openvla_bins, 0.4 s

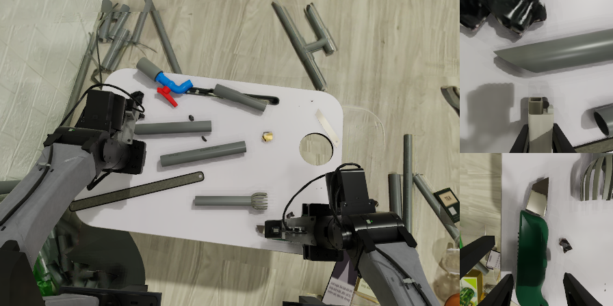R 158 162 702, -21 21 96, 3 -97 22, 55. L -218 11 749, 2 8 100, 99 12 -3, 24. Camera 759, 0 -25 -97

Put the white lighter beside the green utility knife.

174 84 105 127 145 194 155 208 139 114 130 131 142 0
